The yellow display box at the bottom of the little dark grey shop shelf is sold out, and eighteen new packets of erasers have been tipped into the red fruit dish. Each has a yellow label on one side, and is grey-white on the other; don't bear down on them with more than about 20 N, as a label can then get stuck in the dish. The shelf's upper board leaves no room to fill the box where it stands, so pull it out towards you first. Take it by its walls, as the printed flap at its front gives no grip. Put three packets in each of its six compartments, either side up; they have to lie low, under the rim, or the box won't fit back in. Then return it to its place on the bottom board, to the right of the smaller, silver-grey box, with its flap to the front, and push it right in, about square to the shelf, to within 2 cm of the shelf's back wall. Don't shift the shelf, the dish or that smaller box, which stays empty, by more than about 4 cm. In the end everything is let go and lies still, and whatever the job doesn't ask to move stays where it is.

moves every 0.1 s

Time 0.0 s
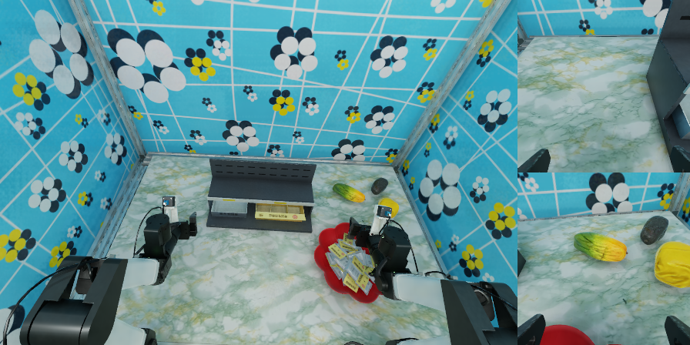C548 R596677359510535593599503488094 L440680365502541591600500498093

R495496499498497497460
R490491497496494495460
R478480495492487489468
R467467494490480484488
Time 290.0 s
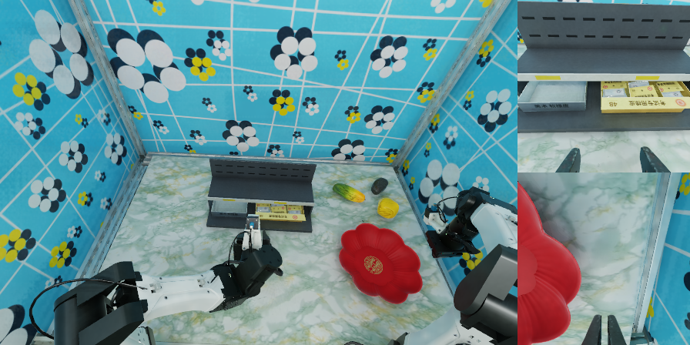C548 R639675327511599498599489498005 L503667342509537593600497492046

L487516495497498508500
L489513496498498507500
L492508498499498505500
L496504499499499503500
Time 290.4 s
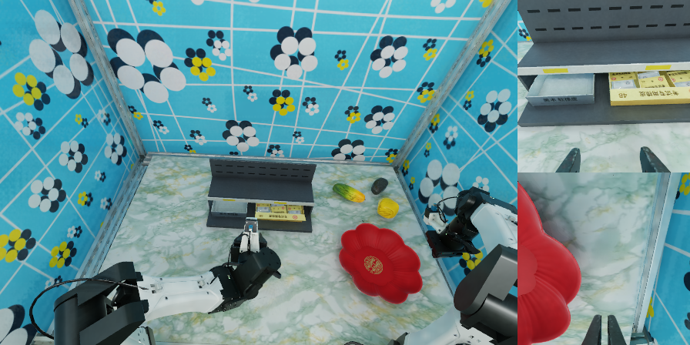C548 R639675327511599498599489498005 L500670341505539592600502494046

L497503500
L499502500
hold
hold
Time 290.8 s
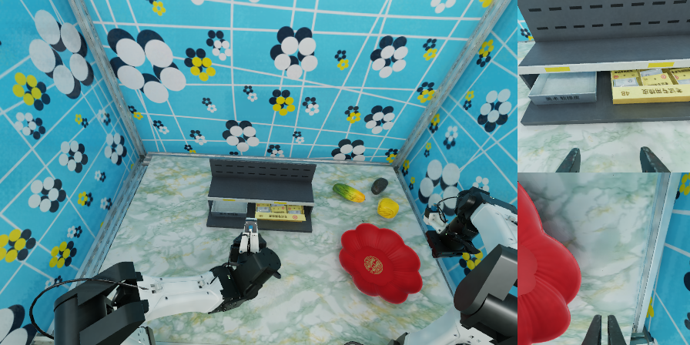C548 R639675327511599498599489498005 L500671341504539592600503494046

hold
R500507500
R500515499
R500524499
R501527501
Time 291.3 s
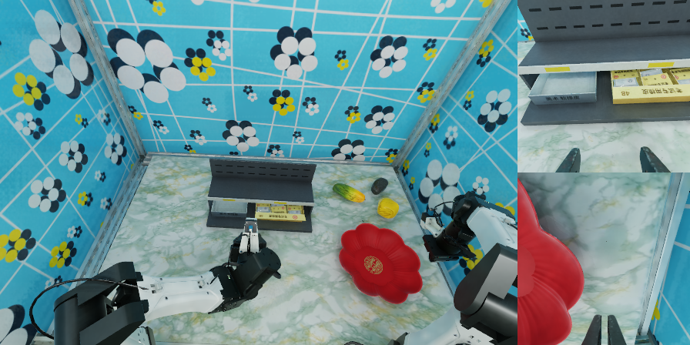C548 R637680325510599497599490498005 L500671341504539592600503494046

R503528504
R504529506
R503527506
R501525505
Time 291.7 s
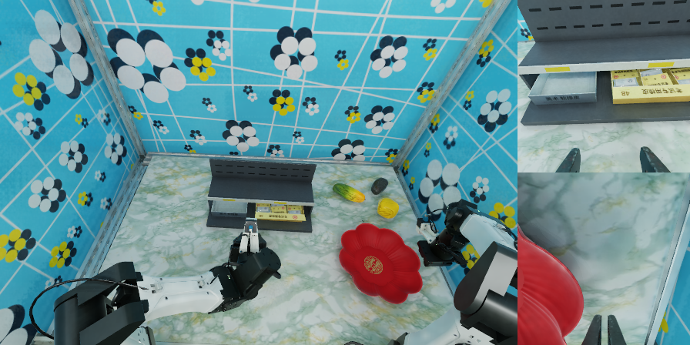C548 R637687325511599498599489498005 L500671341504539592600503494046

R497519505
R494513504
R491509504
R487507504
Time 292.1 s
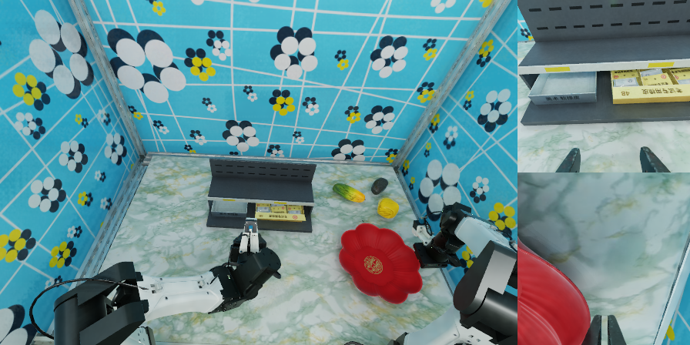C548 R636690325511599498599489499005 L500671341504539592600503494046

R484505502
R480503501
R479501501
R479499501
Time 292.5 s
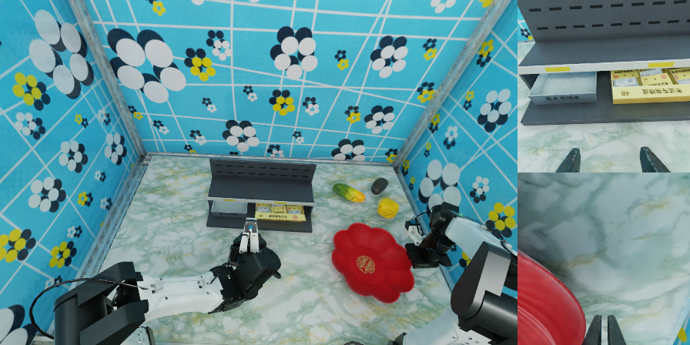C548 R630691325511599498599489500005 L500671341504539592600503494046

R479500500
R479501500
R479501500
R479501500
